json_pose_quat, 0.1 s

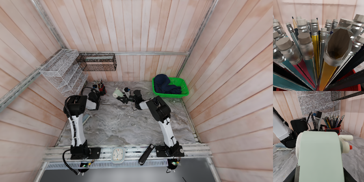R 423 86 136, 27 96 -4, 95 -27 -17, 57. L 574 319 91, 100 -1 -2, -1 -100 0, 89. Camera -46 -59 799, 62 -1 -78, -2 -100 0
{"right": {"position": [0.423, 0.086, 0.136], "rotation": [0.465, -0.611, -0.386, -0.512], "gripper": 0.057}, "left": {"position": [0.574, 0.319, 0.091], "rotation": [0.003, 0.715, -0.004, 0.699], "gripper": 0.089}}

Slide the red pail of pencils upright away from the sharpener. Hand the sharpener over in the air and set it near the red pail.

{"right": {"position": [0.422, 0.088, 0.145], "rotation": [0.469, -0.600, -0.388, -0.520], "gripper": 0.017}, "left": {"position": [0.573, 0.321, 0.090], "rotation": [0.001, 0.717, 0.001, 0.698], "gripper": 0.049}}
